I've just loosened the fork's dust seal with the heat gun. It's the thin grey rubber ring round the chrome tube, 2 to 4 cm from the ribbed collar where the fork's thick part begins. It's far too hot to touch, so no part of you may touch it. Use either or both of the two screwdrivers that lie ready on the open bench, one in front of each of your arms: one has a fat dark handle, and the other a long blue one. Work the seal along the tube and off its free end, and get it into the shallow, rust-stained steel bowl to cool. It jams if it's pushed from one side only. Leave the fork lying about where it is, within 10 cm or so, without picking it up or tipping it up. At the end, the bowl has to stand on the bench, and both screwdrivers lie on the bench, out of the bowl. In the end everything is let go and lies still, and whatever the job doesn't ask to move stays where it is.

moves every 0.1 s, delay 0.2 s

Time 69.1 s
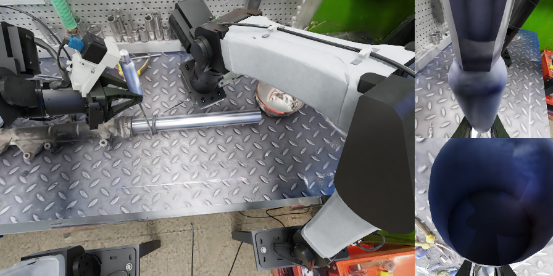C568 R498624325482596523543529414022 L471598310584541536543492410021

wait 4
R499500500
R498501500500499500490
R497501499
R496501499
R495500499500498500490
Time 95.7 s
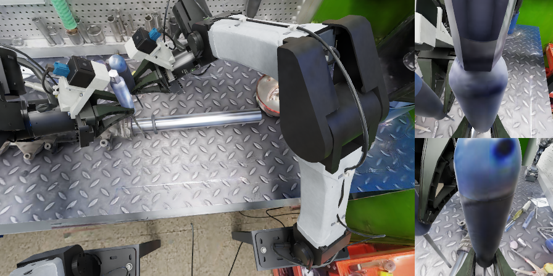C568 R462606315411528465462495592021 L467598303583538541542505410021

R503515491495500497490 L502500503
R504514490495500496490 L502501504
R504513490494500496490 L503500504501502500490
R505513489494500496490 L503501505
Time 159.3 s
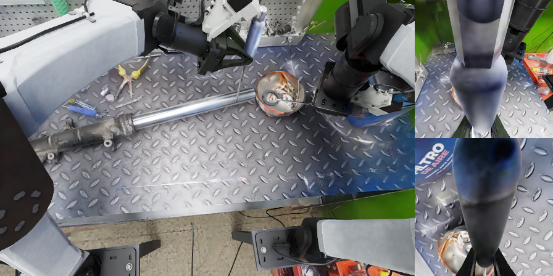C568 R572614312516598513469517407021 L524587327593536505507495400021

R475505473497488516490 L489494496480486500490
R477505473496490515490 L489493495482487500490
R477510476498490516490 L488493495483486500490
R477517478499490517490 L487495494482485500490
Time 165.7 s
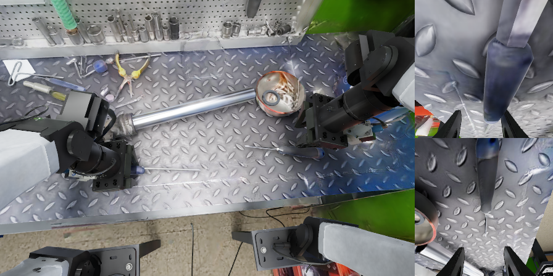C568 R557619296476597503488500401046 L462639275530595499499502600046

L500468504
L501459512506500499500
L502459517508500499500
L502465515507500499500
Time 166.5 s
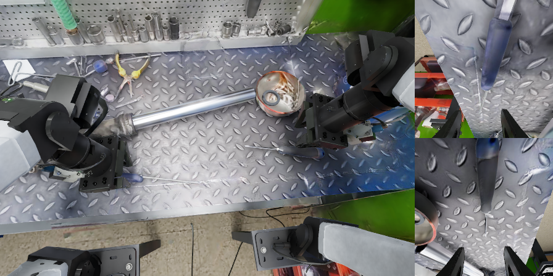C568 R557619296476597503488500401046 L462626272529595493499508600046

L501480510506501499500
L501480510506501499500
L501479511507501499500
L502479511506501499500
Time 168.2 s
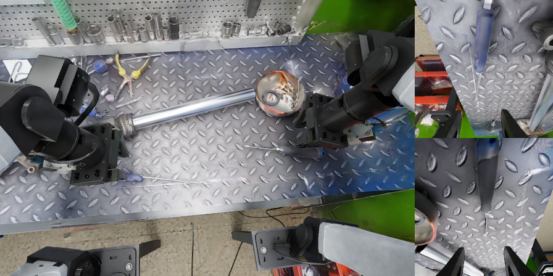C568 R557619296476597503488500401046 L462618275530595498499502600046

hold
hold
hold
hold
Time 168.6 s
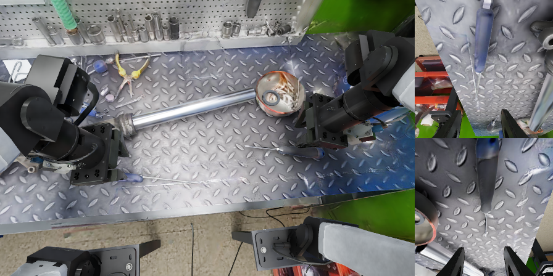C568 R557619296476597503488500401046 L462618275530595498499502600046

hold
hold
hold
hold
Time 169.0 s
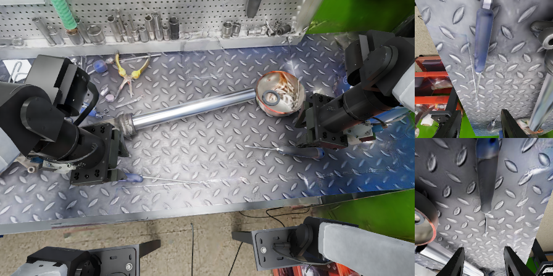C568 R557619296476597503488500401046 L462618275530595498499502600046

done
